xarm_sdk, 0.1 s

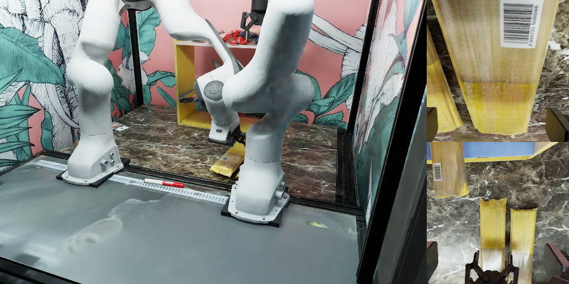R 383 -190 441, 3 3 -100, -9 -100 -3, 85. L 214 -161 69, 59 -7 -81, 13 99 0, 85. Camera -897 -459 598, 86 30 -41, 33 -94 0
right.set_servo_cartesian([383.4, -190.0, 440.7, -178.2, -1.7, -4.9])
right.set_gripper_position(849)
left.set_servo_cartesian([214.1, -160.9, 69.1, 179.7, 36.2, 172.6])
left.set_gripper_position(848)

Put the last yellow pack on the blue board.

right.set_servo_cartesian([383.3, -190.4, 440.1, -178.0, -1.6, -4.8])
left.set_servo_cartesian([212.0, -160.4, 63.5, 179.9, 34.8, 173.5])
left.set_gripper_position(847)
